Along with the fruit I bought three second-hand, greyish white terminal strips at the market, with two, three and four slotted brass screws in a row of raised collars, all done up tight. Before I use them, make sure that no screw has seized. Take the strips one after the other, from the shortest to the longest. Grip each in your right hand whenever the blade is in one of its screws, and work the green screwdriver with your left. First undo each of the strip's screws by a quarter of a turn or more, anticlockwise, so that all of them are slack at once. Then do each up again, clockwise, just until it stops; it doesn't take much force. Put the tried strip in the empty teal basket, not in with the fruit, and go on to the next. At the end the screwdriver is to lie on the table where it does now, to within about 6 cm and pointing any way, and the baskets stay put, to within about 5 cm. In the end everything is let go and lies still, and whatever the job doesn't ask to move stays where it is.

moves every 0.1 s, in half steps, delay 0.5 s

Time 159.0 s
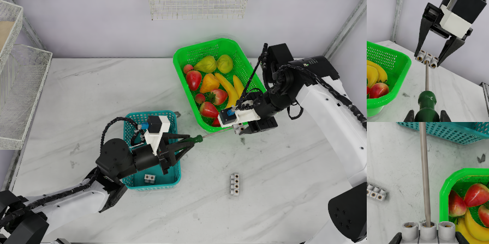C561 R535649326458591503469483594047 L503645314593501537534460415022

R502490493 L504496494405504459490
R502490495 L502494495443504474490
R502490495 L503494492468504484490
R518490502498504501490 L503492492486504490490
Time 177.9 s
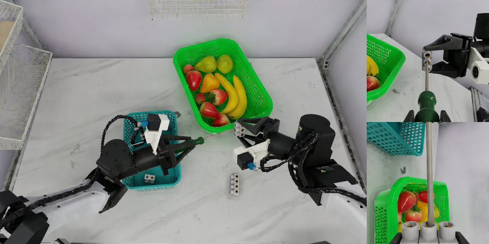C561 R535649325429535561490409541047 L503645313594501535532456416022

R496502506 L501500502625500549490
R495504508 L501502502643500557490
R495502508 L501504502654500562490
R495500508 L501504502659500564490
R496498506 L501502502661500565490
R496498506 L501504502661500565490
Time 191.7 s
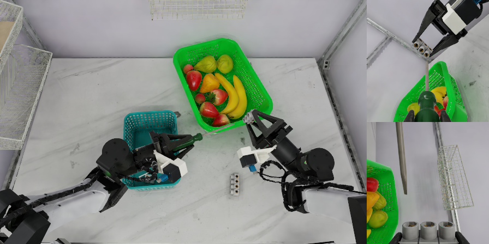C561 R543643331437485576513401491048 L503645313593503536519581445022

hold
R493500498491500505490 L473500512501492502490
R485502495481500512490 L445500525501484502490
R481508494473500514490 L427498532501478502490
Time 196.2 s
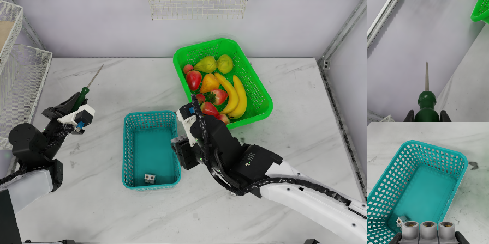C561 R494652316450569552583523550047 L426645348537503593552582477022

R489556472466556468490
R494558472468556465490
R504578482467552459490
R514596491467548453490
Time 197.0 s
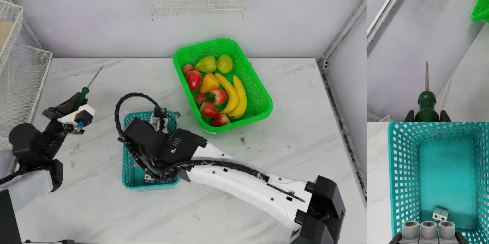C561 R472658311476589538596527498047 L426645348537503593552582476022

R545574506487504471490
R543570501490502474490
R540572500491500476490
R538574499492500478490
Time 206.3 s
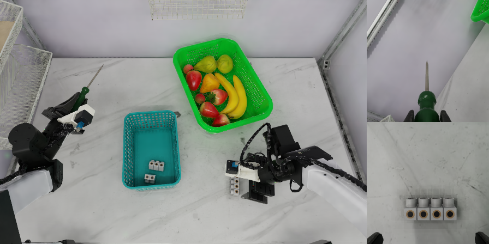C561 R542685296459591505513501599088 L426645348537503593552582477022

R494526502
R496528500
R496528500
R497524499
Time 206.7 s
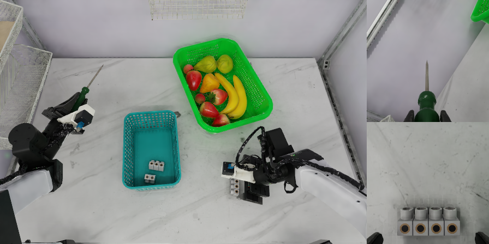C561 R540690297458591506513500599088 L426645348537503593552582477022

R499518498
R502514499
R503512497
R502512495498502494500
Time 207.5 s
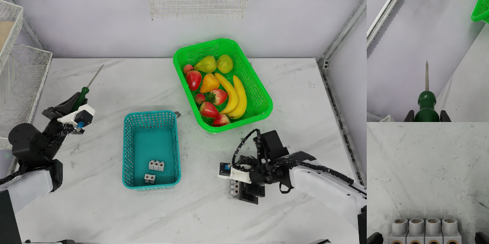C561 R538693298457590507513499599088 L426645348537503593552582477022

hold
hold
hold
hold
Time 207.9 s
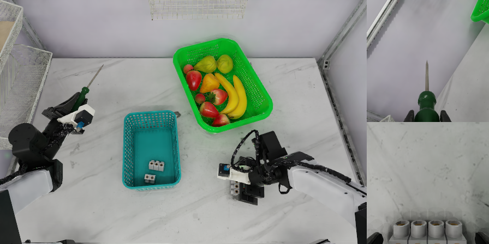C561 R538695297458591505514501599088 L426645348537503593552582477022

R500500500500500500460 L527500486500510500490
R500500500500500500460 L553500471500518500490
R500500500500500500460 L571502461500524500490
R499468503503498501460 L587514452496530500490
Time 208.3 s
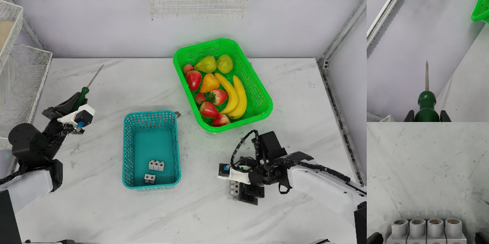C561 R539695297459591505514500599088 L426645348537503593552582477022

R500438504503498501460 L587522452493532498490
R498410507505496502460 L587524452493532498490
R496416512508496503490 L564526461491524499490
R501424519512490504490 L565526458491524499490
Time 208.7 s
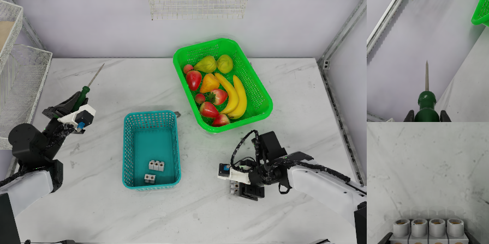C561 R539695297459591505514500599063 L429643347539501592551583477022

R503432520515484505490 L571524456491526499490
R503426531520478507490 L584528451491530499490
R501416542528476511490 L587530448489532500490
R497416544531472514490 L587532446489532500490
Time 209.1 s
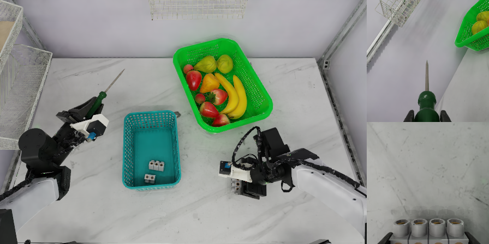C561 R539688298459591507514499599063 L441642341552500586548583471022

R496422540531472514490 L583528447490530502490
R494422541533470513490 L583530447490530502490
R493420543535470513490 L583530447488530502490
R493418543537470512490 L579534449488530502490
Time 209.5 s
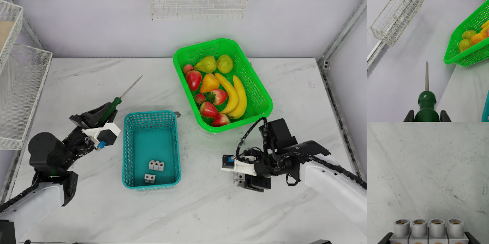C561 R540679303458590512508491599063 L454641335563499577543583466022

R493418543538470509490 L579534449488530502490
R493418543538470509490 L579534449489530504490
R495418543538472509490 L578534451489528504490
R495418544537472507490 L579534453489528504490
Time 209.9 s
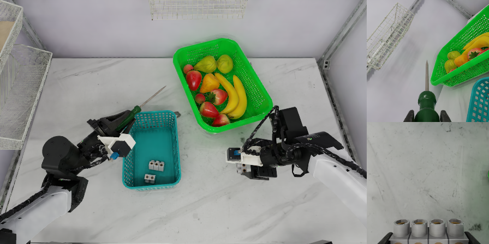C561 R541671309453586518498479598063 L467641328575498567538584460022

R495422543537474507490 L578534458489526504490
R493428539534474506490 L572532464489524504490
R494444530526480505490 L552522478493518503490
R493448528523482504490 L544516492494512502490
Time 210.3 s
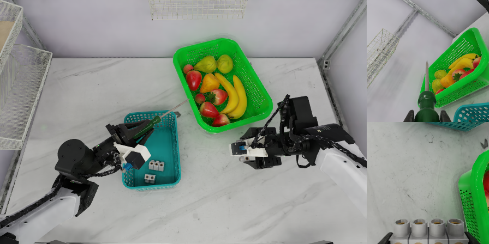C561 R541662316449582526488463592063 L480641320584498554531584455022

R495450526523484504490 L542514499495508504490
R494450524521484505490 L545514500497508503490
R496452523521486505490 L537516503497504503490
R495456521519488506490 L530522506495502504490
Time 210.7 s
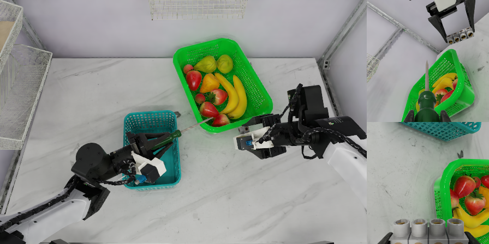C561 R542655321445577532480451585063 L492643313591501541523583448022

R494460519517488506490 L526520505
R494460519517490506490 L524516506
R495458521517490506490 L523514504497502503490
R495456521517490506490 L523516504
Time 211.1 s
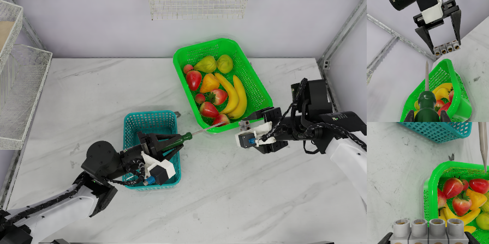C561 R542652324444576534476446580063 L497642312593500537521583448022

R495456521517492506490 L521516505
R494462517515492505490 L515520505
R494466513513494506490 L508522505
R494466513513494506490 L506520504
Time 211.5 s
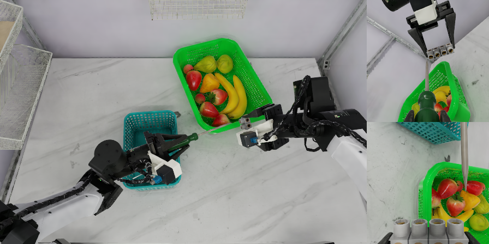C561 R542650325443574535473443577063 L501643312593501536520582447022

R494466513511494507490 L506520504
R494466513511496507490 L506520504
R495472510508496505490 L505516502
R496484506505498502490 L504508500
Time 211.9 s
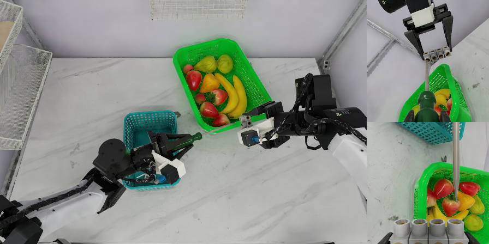C561 R542649326442573536471441575063 L503642313594501535519582447022

R499492503
R499496503
L500504500
L500504500
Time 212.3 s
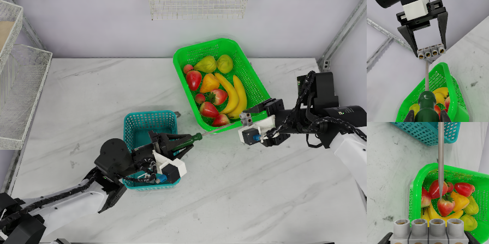C561 R541646327440571538472438573063 L503645313593503535518582445022

hold
hold
hold
hold
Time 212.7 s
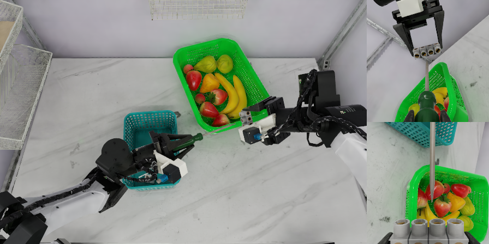C561 R541645327440570538471437572063 L503644313594502535518582446022

R498494505515500505490 L499502498535502514490
R496490512528500511490 L500502500573502528490
R494490513538500516490 L500502500598502540490
R494486513541500517490 L498502501612500543490
R495482515533502515490 L498498501592500534490
R493476520534502517490 L498498501593500536490
R493478522537502518490 L498496501600500537490
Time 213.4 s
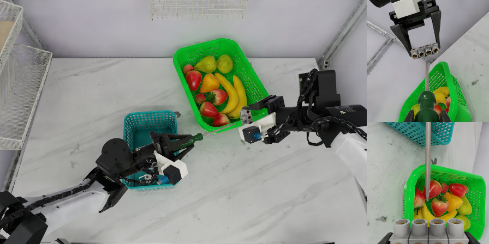C561 R541645328439568540472434570063 L503645313593503535516586452022

R496484517532502516490 L497496499585500532490
R498484511521502511490 L497496499557500521490
R501480508515502507490 L497494499531500510490
R501484504508502505490 L497496499517500504490
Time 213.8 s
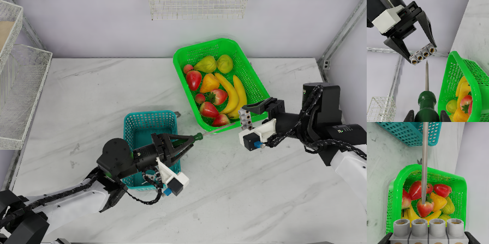C561 R540644330434555551476420555063 L504646313593504536495600501022

R504494499504502505490 L497496499509500501490
R503498497 L497496499
R505502496 L497496499
R503502497 L497496499
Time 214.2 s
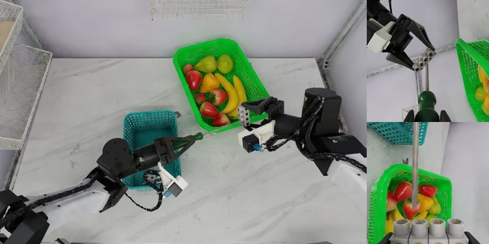C561 R539643332432546557480413546063 L503646313593504537483593534022

L497496499
hold
hold
hold
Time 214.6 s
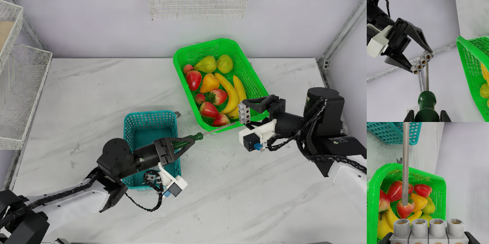C561 R539642332431543558482412544063 L503646313593504537482591537022

hold
hold
hold
R490494497
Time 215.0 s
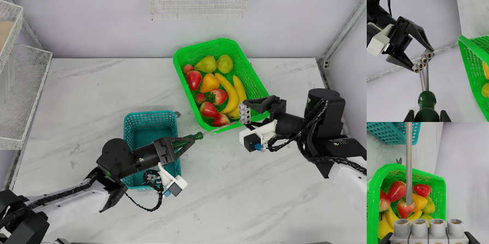C561 R539642332431543558483412544063 L503645313593503537482591538022

R482488496
R480484497
R482484498
R490486502
R496488506
R498488505
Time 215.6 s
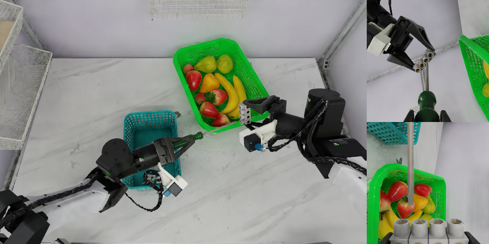C561 R539642332431543558483412544063 L503645313593503537482591538022

R498488505
R498488505
R498488505
R498488505
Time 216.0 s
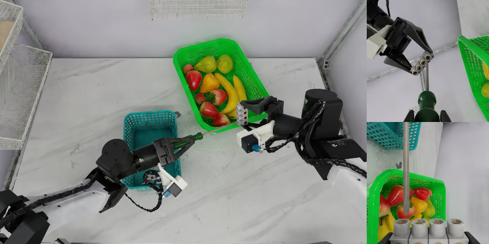C561 R537641331430543558483412545063 L503645313593503537482591538022

R500490504
hold
hold
hold
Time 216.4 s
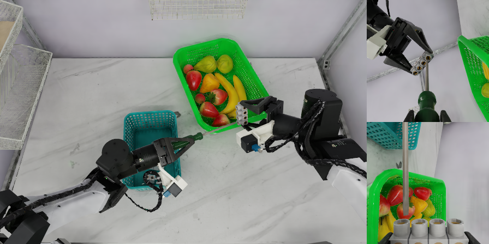C561 R537641331431543558483412545063 L503645313593503537482591537022

hold
hold
hold
R502492493
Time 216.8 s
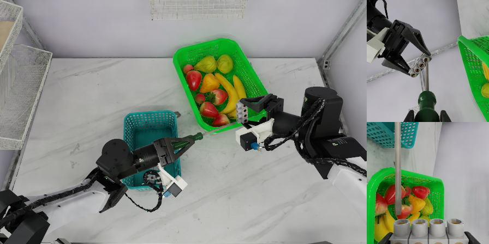C561 R537640332432543559483412544063 L503645313593503537482591537022

R504486488
R504486488
R503490492
R502502499
R500512506
R498516511
R497520514
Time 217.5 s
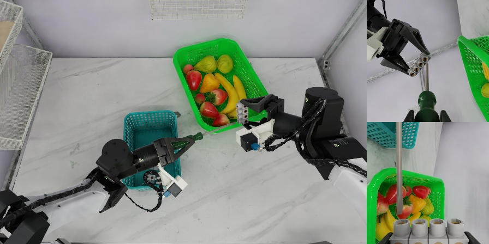C561 R537638330432543559483412544063 L503645313593503537482591537022

R499518513
R497512510
R498508507
R498508507
R498508507
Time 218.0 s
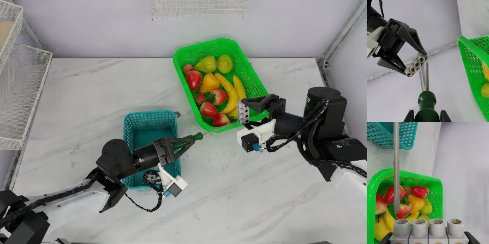C561 R537638331432543559483412545063 L503645313593503537482591537022

R498508507
R498510507
R500510504
R500508500
R499508498
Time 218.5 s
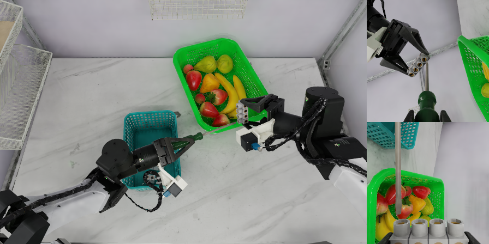C561 R537639331432544559483412545063 L503645313593503537482591537022

R501508497
R500508496
R500508496
R501504497
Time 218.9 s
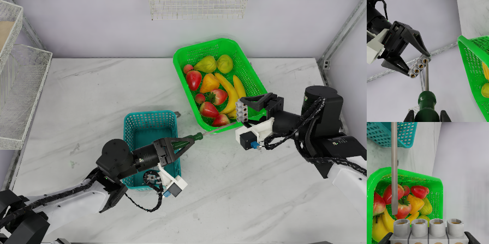C561 R537639332432543559483412544063 L503645313593503537482591537022

hold
hold
hold
R494500496
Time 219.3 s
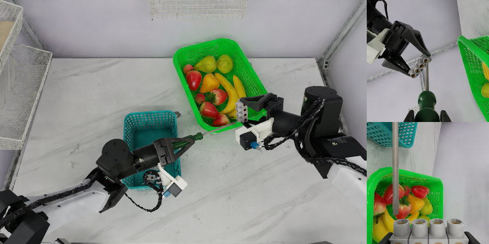C561 R537640332432543559483412544063 L503645313593503537482591537022

R489500493500496500490
R484500491
R481500490500494500490
R484500491
R492498495
R497498497
hold
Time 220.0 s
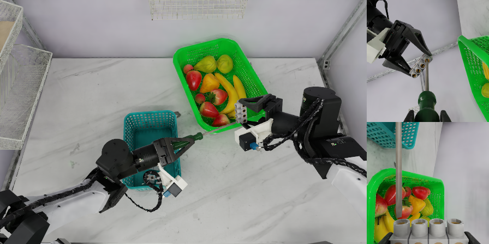C561 R536640331431543558482412544063 L503645313593503537482591537022

hold
hold
hold
hold
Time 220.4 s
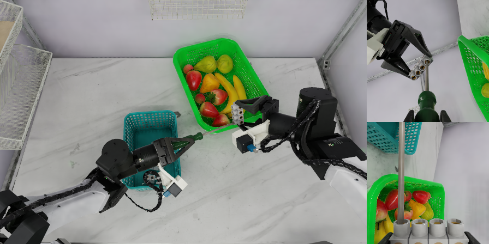C561 R534640331430543557481412544063 L503645313593503537482591537022

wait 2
R500502500 L500500500455500483490
R498504501 L500500500410500466490
R500506500 L500500500375502451490
R500506500 L500498500355500444490
R499506498 L502498499346500438490
R501504497 L502498499342500438490
R500502496 L501498502339500437490
R502500495 L501496502339500435490
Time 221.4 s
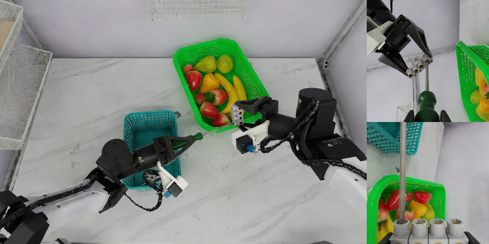C561 R534641330430544556481412545063 L503645313593503536493599508022

R502496493 L501496502339500435490
R503494492 L503496501339500435490
R502492495 L503496501374500449490
R502492495 L502496499407500462490
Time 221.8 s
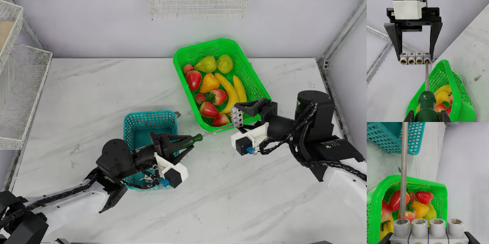C561 R534642330430544556481413545063 L503645313593503535517583447022

R502490499 L501496502447500477490
R504490499 L503496501472502487490
R520492507503504501490 L503496501486502492490
R533492513503508501490 L502496499494502496490
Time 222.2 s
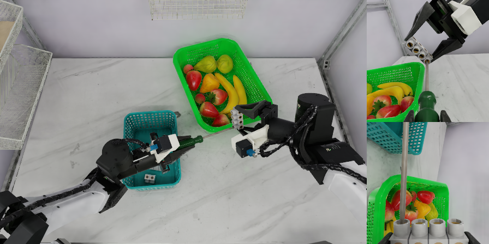C561 R534643329431544557481413545063 L503645313594502535535506407022

R541492517503510501490 L504496499
R538492516503510501490 L504496499
R530492510503508501490 L504496499
R517492506
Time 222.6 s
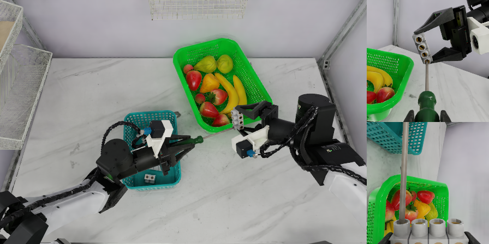C561 R534643329431544557481413545063 L503645313593502536535481408022

R511492502
R507494502
R507494502
R506496500515500505490 L501496502542500514490
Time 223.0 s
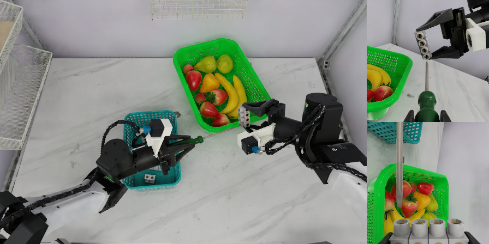C561 R540643331434544561484413546063 L503645313593502536535479409022

R507496497530500510490 L501496502580500530490
R507494495540500515490 L501498502574500527490
R503480503549498518490 L501498502552500519490
R502464510556498519490 L501498502529500508490
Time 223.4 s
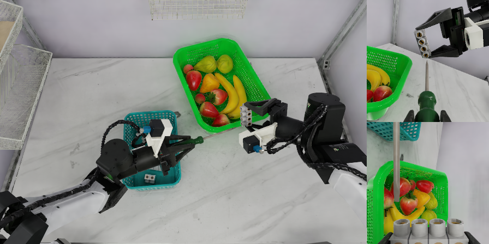C561 R540643331434544561484412546063 L503645313594502535535479409022

R502454510561500520490 L501498502515500505490
R502454510562500522490 L501500502510500503490
R504456509562500522490 L501502502505500502490
R505454509563500521490
